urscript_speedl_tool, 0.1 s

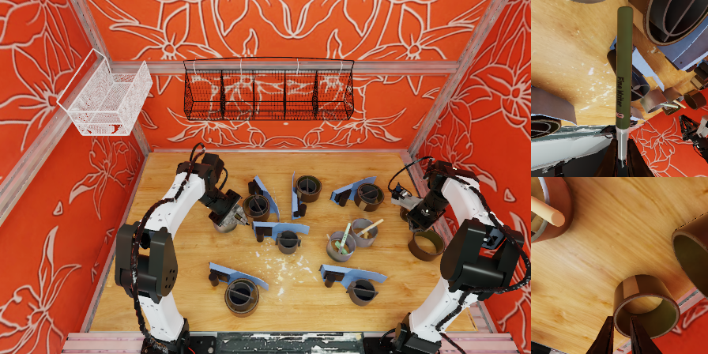R 474 791 451, 0 100 0, 80 0 60, 16. L -66 738 442, 58 81 -6, 59 -38 71, 9. Camera 894, 0 77 64, 100 0 0

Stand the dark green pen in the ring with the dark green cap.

speedl(in_tool([-0.085, -0.013, 0.034, 0.03, -0.02, 0.22]), a=5) # right
rq_move(150) # right
speedl(in_tool([0.064, 0.023, -0.059, -0.22, -0.22, -0.46]), a=5) # left
rq_move(255) # left
